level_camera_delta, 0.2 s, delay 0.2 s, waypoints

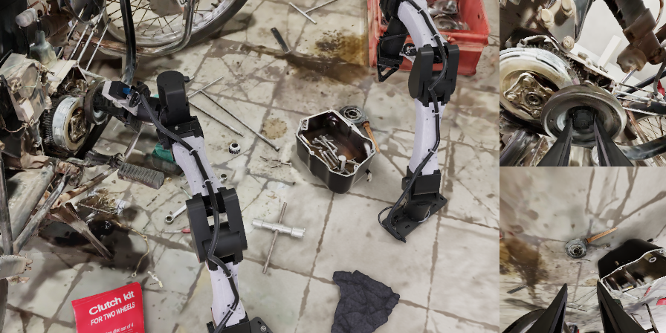R 379 1063 1250, -11 99 -2, -14 -3 -99, 38. L -324 864 920, -96 2 27, 24 -46 85, 27. Camera 1261, 0 76 65, 100 0 0

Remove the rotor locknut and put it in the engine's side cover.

R500500500500501500501 L502502502506503498498
